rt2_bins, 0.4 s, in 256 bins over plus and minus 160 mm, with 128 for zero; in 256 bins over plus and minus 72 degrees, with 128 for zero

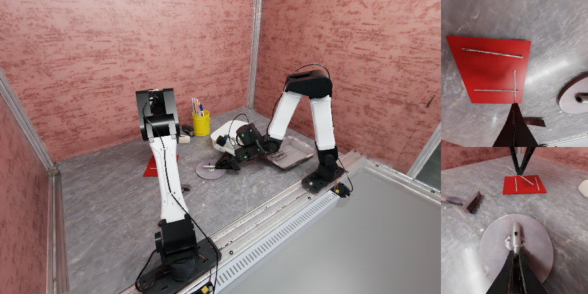R 291 1 23, 49 69 -53, 81 -58 -1, 11. L 420 162 60, -4 0 -100, -49 -87 2, 1. Camera -270 375 561, 69 -47 -55, -57 -82 0

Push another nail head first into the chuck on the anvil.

0 128 128 128 128 128 128 255 110 127 128 109 119 75 255
